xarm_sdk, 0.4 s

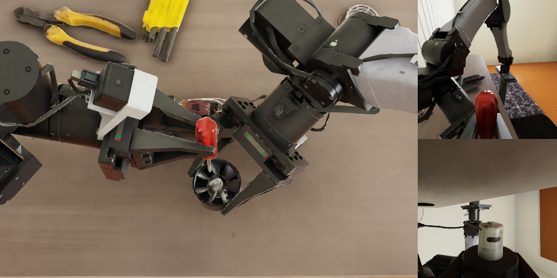R 185 36 91, -57 68 -46, -77 -64 0, 53. L 205 46 201, -19 -98 -1, -98 19 2, 19. Camera -8 27 869, 30 2 -95, 0 -100 -2
right.set_servo_cartesian([185.0, 35.8, 91.2, 179.6, 62.8, -50.3])
right.set_gripper_position(490)
left.set_servo_cartesian([205.4, 46.1, 201.5, 110.3, -88.8, -31.0])
left.set_gripper_position(172)

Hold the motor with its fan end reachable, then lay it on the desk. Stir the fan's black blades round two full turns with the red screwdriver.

right.set_servo_cartesian([184.8, 35.8, 91.4, 179.5, 62.8, -50.4])
right.set_gripper_position(110)
left.set_servo_cartesian([207.8, 45.7, 205.6, 110.9, -88.8, -31.2])
left.set_gripper_position(0)
